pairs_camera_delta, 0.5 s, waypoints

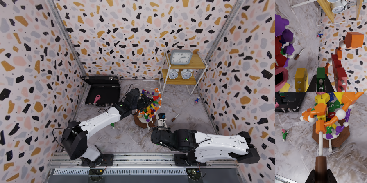R 104 221 688, -31 -10 94, 95 -3 31, 16. L 93 64 758, 78 -10 61, 43 -63 -65, 11. Camera 879, 2 -64 -77

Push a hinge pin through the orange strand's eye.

R: position x=-1 y=-1 z=+4 rotation rx=-0.3 ry=-0.5 rz=+0.8 grip=-2 | L: position x=+5 y=+9 z=+0 rotation rx=-1.9 ry=+1.3 rz=+1.2 grip=-11
